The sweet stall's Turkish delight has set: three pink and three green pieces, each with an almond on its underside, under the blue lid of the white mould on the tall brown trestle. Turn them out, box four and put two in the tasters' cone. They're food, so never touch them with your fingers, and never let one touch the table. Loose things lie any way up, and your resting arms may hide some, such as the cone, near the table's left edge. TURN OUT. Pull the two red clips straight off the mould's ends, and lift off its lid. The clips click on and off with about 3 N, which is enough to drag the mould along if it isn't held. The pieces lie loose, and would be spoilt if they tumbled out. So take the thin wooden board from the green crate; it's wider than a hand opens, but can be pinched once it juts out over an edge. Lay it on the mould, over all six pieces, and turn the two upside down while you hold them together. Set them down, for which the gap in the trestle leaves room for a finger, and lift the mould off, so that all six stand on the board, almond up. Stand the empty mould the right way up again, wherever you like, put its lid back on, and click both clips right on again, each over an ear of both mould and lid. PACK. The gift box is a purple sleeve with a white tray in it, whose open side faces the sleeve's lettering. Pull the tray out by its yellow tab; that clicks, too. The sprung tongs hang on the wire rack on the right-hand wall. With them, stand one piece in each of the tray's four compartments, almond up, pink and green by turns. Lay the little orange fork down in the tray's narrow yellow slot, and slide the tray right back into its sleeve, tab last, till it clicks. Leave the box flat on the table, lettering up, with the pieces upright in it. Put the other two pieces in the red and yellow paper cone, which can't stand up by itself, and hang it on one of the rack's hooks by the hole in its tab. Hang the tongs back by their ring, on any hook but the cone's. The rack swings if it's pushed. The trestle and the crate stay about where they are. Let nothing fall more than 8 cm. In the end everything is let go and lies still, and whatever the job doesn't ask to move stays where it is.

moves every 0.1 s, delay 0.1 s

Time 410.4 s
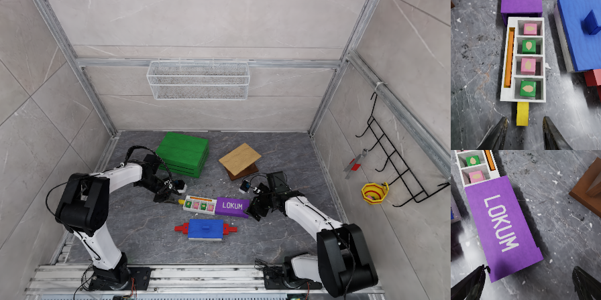C550 R523707355448580531547496588091 L450712359562577489484499401037

R470499494497477506500
R477498491497482506500
R479497489496484506500
R481496489496485506500
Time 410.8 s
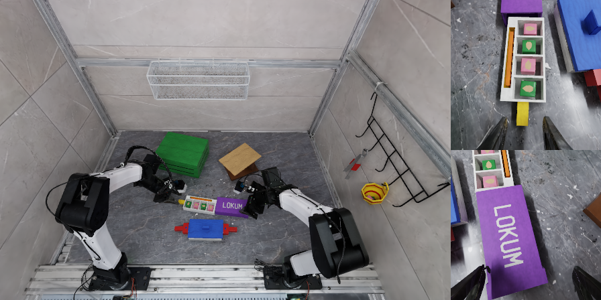C550 R518709357444579523534497594091 L450712359562577489484499401037

R480497489495485505500
R481498488495485505500
R482498487494486505500
R482498487494486505500
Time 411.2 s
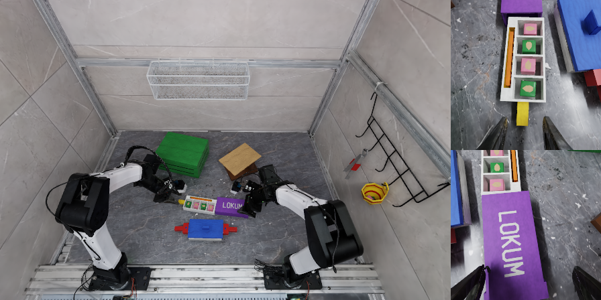C550 R515710357442580517525498597091 L450712359562577489484499401037

R484498486494487505500
R486496486495490506500
R489495486495492506500
R490494486495493506500
